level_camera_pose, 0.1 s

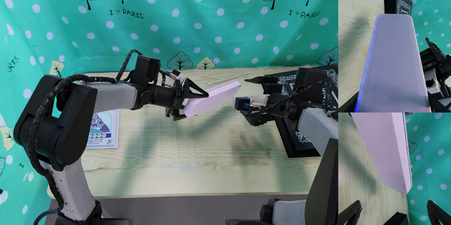R 210 552 476, -52 49 70, 10 -78 61, 92. L 68 559 458, 94 33 0, 33 -94 3, 82. Camera 700, -3 79 61, 100 4 0
R552638369448549570510422561092 L517640365594533500533406503082

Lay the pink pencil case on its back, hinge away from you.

R555644362460573556506442581093 L516642364594534494531408476071
